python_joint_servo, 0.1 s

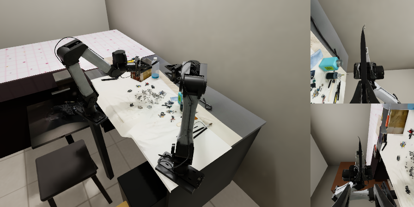R joints 25 114 66 46 -59 87, 390 30 231, 11 99 -1, 2 -2 -100, 39. L joints -12 80 30 49 36 -85, 359 133 232, 67 -75 -2, -5 -7 100, 7. Camera -391 -467 717, 62 47 -63, 60 -80 0
right.servo_j([0.434, 1.984, 1.150, 0.800, -1.031, 1.515])
right.gripper.move(0.039)
left.servo_j([-0.213, 1.397, 0.517, 0.857, 0.633, -1.483])
left.gripper.move(0.007)

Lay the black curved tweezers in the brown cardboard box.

right.servo_j([0.375, 1.951, 1.097, 0.838, -1.115, 1.518])
right.gripper.move(0.040)
left.servo_j([-0.118, 1.364, 0.648, 0.504, 0.773, -1.272])
left.gripper.move(0.000)
